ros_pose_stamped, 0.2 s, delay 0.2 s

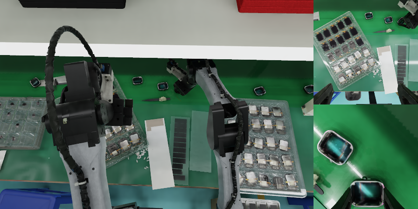R 525 -17 19, 22 29 -93, 73 -68 -4, 45. L 281 200 309, 48 0 -88, -1 -100 0, 93. Camera 41 58 836, 44 3 -90, 3 -100 -2
right_pose: {position: {x: 0.5252, y: -0.0171, z: 0.0187}, orientation: {x: -0.903, y: -0.387, z: -0.162, w: 0.090}}
right_gripper: {position: 0.0451}
left_pose: {position: {x: 0.2805, y: 0.2003, z: 0.3087}, orientation: {x: -0.969, y: 0.004, z: -0.247, w: 0.001}}
left_gripper: {position: 0.0932}

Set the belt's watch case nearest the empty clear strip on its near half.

right_pose: {position: {x: 0.4302, y: -0.0420, z: 0.0736}, orientation: {x: -0.849, y: -0.488, z: -0.173, w: 0.107}}
right_gripper: {position: 0.0397}
